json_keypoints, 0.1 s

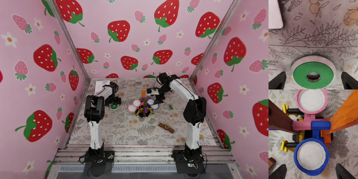R 376 -93 152, -7 49 -87, 99 11 -2, 82. L 403 250 21, 1 0 -100, 12 -99 0, 95. Camera -118 62 886, 63 0 -78, -1 -100 -1
{"right": {"points": [384.2, -151.9, 256.1, 325.0, -98.7, 152.9, 426.0, -87.9, 150.6]}, "left": {"points": [400.9, 250.1, 140.8, 409.5, 193.0, 20.8, 395.6, 307.7, 20.8]}}

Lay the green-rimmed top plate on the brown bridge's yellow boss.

{"right": {"points": [384.2, -151.9, 256.1, 325.0, -98.7, 152.9, 426.1, -87.9, 150.6]}, "left": {"points": [398.7, 248.9, 130.9, 405.7, 192.2, 10.6, 390.8, 306.8, 11.2]}}
